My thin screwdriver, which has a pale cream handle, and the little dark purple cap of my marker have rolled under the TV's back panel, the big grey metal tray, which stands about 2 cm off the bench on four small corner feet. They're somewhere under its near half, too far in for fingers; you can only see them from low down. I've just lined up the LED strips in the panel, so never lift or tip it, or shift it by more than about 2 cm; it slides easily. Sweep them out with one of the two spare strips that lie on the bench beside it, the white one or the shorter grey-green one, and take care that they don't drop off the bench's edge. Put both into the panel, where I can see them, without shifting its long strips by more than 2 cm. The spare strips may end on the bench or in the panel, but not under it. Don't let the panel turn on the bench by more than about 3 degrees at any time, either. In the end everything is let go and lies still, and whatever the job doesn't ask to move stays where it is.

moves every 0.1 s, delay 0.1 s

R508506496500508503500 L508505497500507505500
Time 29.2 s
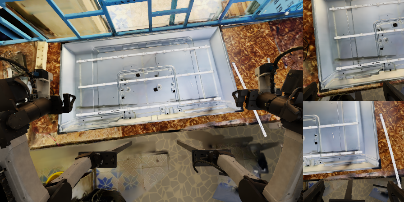C578 R588635283498589546600501502093 L411634280501588547600499500093

R516512492499515507500 L516510494500513510500
R522516488499522510493 L522514491501518514500
R522514487501524511493 L521510491504520516500
R519511488502524511492 L518507492505520517500
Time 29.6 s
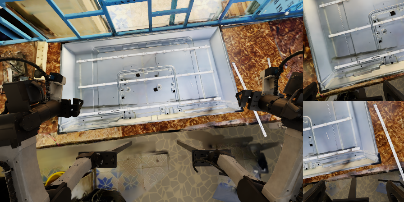C578 R595641280501591542598507483087 L419640277501590543598507482093

R519511489503524512495 L517507495506520518500
R519511490502525512494 L518508496505520518500
R519513489502525512500 L518509496505519518500
R519513489502525512494 L517508496505519518500
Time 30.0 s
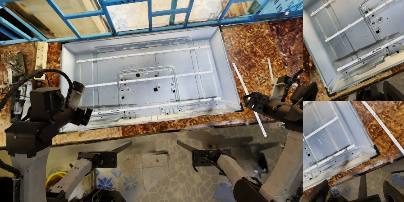C578 R603647276502591540589516457079 L427645273497590544588522459093

R519513489502525512500 L516509496506518517500
R519512489503525511494 L516509496506518517500
R519513490503524511500 L517508496506518517500
R519513490502524511494 L517508496506519517500
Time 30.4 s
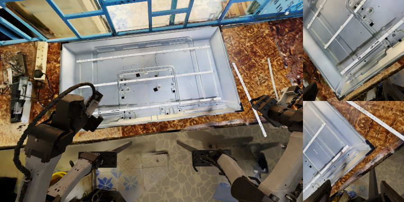C578 R610653272503592539572525435072 L435650270493589545571536440093

R520513490502525512500 L517508497506518516500
R520514491502525512494 L517509496505518516500
R520517491501525513500 L518508496505518516500
R520519491500525513494 L518509496505518516500
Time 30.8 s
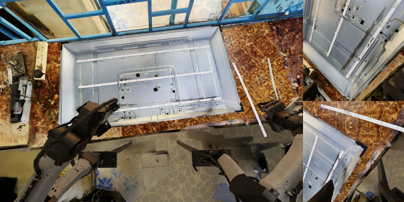C578 R618657268504592538549531419064 L443655267490587548548547426093

R520518491500525513500 L518510497505518516500
R521518490500525513494 L519512497505518517500
R521518490500525513500 L520512497504519517500
R521519490500525512494 L520513497504519516500
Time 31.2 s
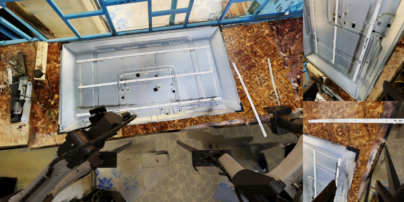C578 R626663265503594535523534409057 L450659264488585552522553418093

R520519490500525512500 L519513497504518516500
R520519490500525512494 L519514496504519516500
R520519490500525513500 L520515496504519516500
R519521490500526513494 L519516496504519516500
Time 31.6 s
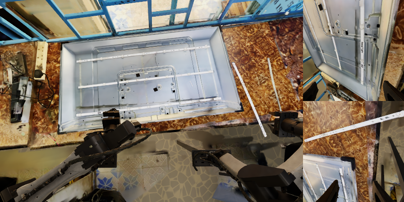C578 R634669261502594533495533406050 L457665261486582555494555416093

R518522490500526513500 L519516496504520516500
R517522491500526513494 L519517495504520516500
R517523491500526513500 L519518495504520516500
R516524491500526513500 L519519495504520516500
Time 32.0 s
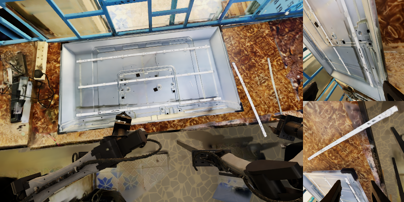C578 R641676258500595532467530411042 L464671258486580558467552421093

R515525491499526513500 L518520495504520516500
R513526491499527513500 L518521494504521516500
R513527492499527513500 L518522494504521516500
R512528492499527514500 L518522494504521516500
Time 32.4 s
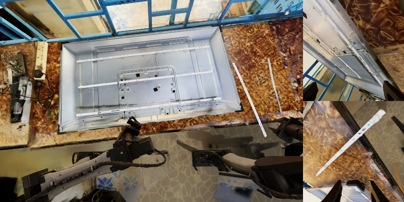C578 R646684255498595530442524422042 L470679255486577562442544432093

R512528492500527514500 L519523494503521515500
R511529492500527514500 L519523494503521515500
R510529492499527513500 L519523493503522516500
R509530493499527514500 L518524493503522516500
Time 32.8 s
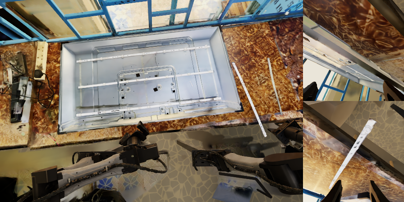C578 R652693253495595530421515440042 L476687251489576564422534447093

R509531493499527514500 L518524493503522516500
R509531492499528514500 L518524493503522516500
R509530492499528514500 L519524492503522516500
R505520495499520510500 L512515496503516512500
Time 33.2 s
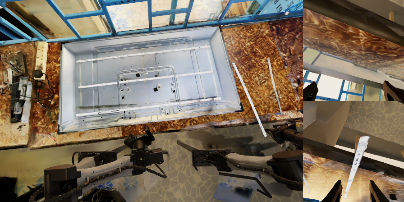C578 R655702251493595530409506460042 L481695249491574566409522464093

R501510497499512507500 L510514496503514511500
R499502499500506504500 L509513497503513510500
R497500499500504504500 L509515496503514511500
R496500499500503504500 L505511497503510509500
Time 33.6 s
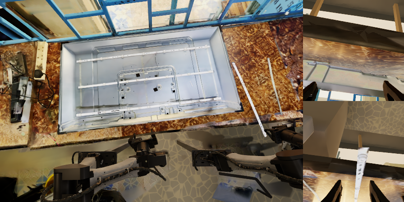C578 R657705250492595531404502471042 L486701246495573568403511480093

R496500499500502504500 L504508498503509508500
R496500499500501503500 L503507499503508507500
R497500499 L503508499502507507500
R497500499 L502508499502507507500
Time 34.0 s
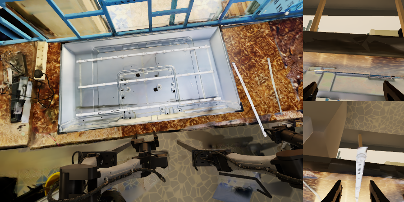C578 R657705250491595531404500473042 L488703245497573568401507488093

L501508498502507507500
L502507498502507507500
L501507498502506507500
L499505499503504506500
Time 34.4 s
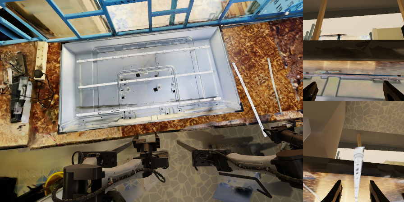C578 R656705250490595531404499473042 L490705245497573568400502494093

L499503500503503504500
L499500501502502503500
L498500502502501503500
L497500502502500503500
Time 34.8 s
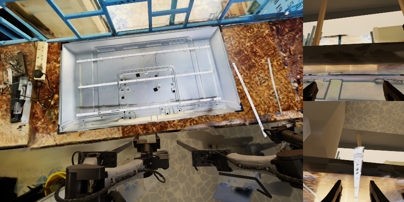C578 R656705250490595531404499473042 L490706244498573569400500497093

L497500502502500502500
L497499501
L498499501
hold
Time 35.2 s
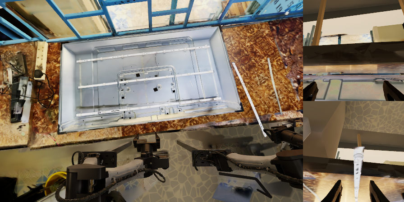C578 R656705250490595531404499473042 L490706245497572570400500497093

hold
hold
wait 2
R499511503
R497522506500499500500
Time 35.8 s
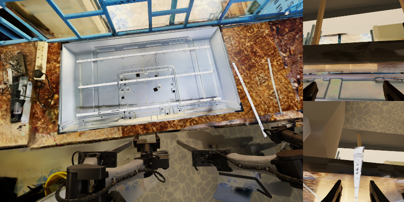C578 R656706250490595531404499473042 L490706245497571570400499497093

R494532509
R490538509500498501500
R493526509
R497514508
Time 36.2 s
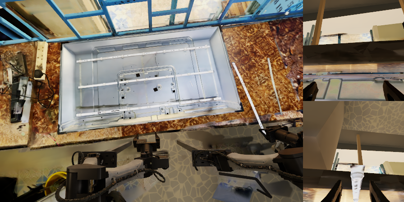C578 R654715251488595530404497472042 L490706245497571570400499497093

R500504506500499498460
R498502504500499499460
R496502503500499500481
R495502503500499500487
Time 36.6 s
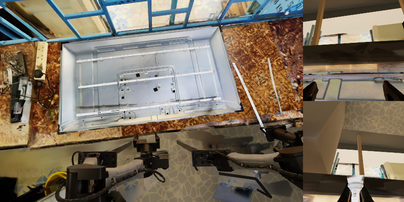C578 R656716252490595531404499472014 L490706245497571570400499497093

R495502502500499501487
R495502501499500501487
R495502501
R496502500
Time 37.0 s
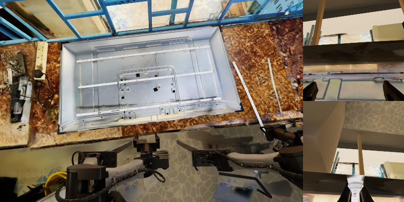C578 R655716253490594532404499472014 L490706245497571570400499497093

R494501484
R492500468
R491500464
R492498456497501501490
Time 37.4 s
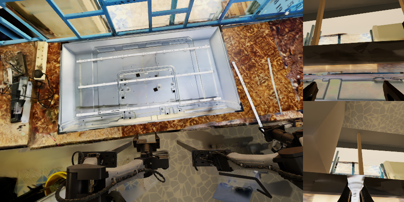C578 R653716249489594534404499473014 L490706245497571570400499497093

R493496453497500499490
R492494448496500499490
R495493458496499499490
R498491459497498498490
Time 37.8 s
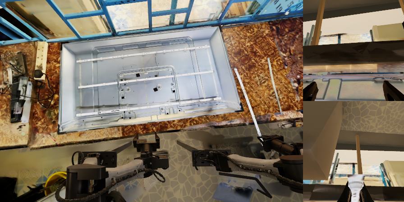C578 R650717237489594533403497476014 L490706245497571570400499497093

R498490459498497497490
R496489453499498497490
R497489460499499497490
R498488462500498497490
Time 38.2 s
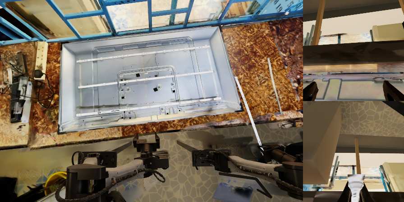C578 R649717225489594531403496478014 L490706245497571570400499497093

R498489461500497497490
R497488456500497498490
R499488462500498497490
R501489462500497497490
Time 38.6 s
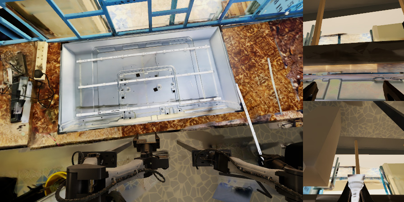C578 R647716211490595531402496479014 L490706245497571570400499497093

R502489460500497497490
R502490454500498497490
R500492461
R495495462
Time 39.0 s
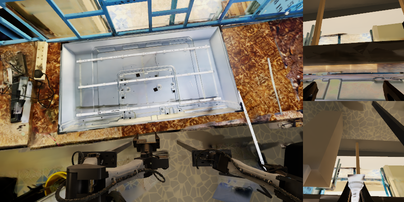C578 R647714199493595530402500480014 L490706245497571570400499497093

R492496461501497501490
R493495456
R494495462
R488495464500497500490
